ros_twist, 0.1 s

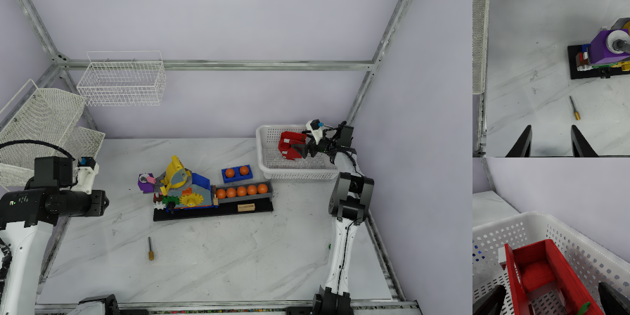R 642 -333 114, 60 76 -26, 79 -61 2, 92. L 249 324 268, 51 0 -86, 0 -100 0, 38. Camera -120 -41 891, 65 -2 -76, -2 -100 1

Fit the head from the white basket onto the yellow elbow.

right_twist: {linear: {x: 0.000, y: 0.000, z: 0.000}, angular: {x: 0.00, y: 0.00, z: 0.00}}
right_gripper: {position: 0.094}
left_twist: {linear: {x: 0.000, y: 0.000, z: 0.000}, angular: {x: 0.00, y: 0.00, z: 0.00}}
left_gripper: {position: 0.038}
